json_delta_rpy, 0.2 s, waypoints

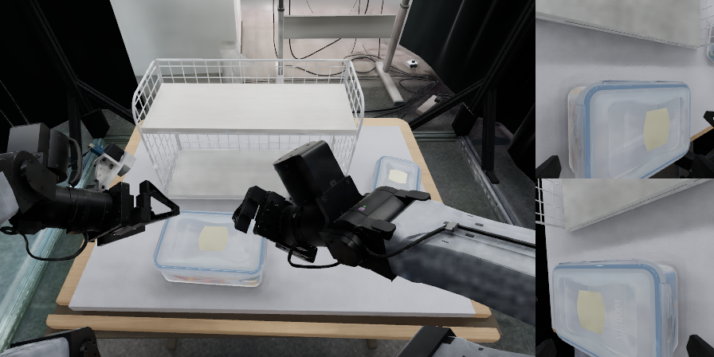R 222 -13 118, 43 53 -73, -7 -79 -61, 94. L 234 169 122, 36 -58 -73, -6 -79 61, 94. Camera -64 -32 569, 66 2 -75, 1 -100 -1

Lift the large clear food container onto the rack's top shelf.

{"right": {"position": {"x": 2.5, "y": 3.8, "z": -19.6}, "rotation": {"roll": 0.3, "pitch": -0.3, "yaw": 0.3}, "grip": 1.00}, "left": {"position": {"x": 1.5, "y": -3.1, "z": -23.2}, "rotation": {"roll": -0.4, "pitch": -0.1, "yaw": -0.4}}}
